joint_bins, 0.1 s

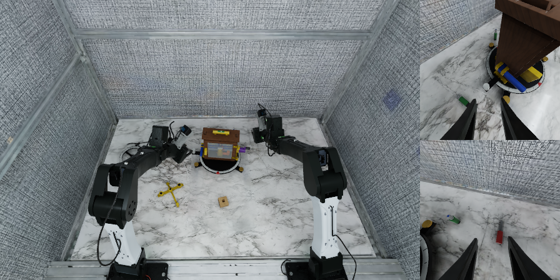R joints 11 129 90 4 -3 -3, 596 -177 76, 79 20 -58, 26 -97 1, 48. L joints -8 107 68 -7 27 26, 463 156 104, 54 -54 -64, -71 -70 0, 39. Camera -119 60 885, 63 0 -78, -1 -100 0

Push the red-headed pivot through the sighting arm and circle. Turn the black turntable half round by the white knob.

128 128 128 128 128 128 132 128 128 128 128 128 128 108
